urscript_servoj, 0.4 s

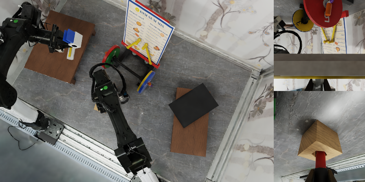R joints 53 127 109 -69 -22 95, 212 86 88, -30 25 -92, -65 -76 1, 20. L joints 19 104 87 -65 72 -100, 383 277 244, 34 -88 -33, 93 37 -2, 14. Camera 203 -118 1022, 16 9 -98, 46 -89 -1
servoj([0.9236, 2.2191, 1.9072, -1.2075, -0.3914, 1.6515]) # right
rq_move(201) # right
servoj([0.3390, 1.8229, 1.5253, -1.1313, 1.2544, -1.7422]) # left
rq_move(217) # left

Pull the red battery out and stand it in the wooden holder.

servoj([0.9248, 2.2358, 1.8684, -1.1459, -0.3998, 1.6432]) # right
rq_move(255) # right
rq_move(255) # left
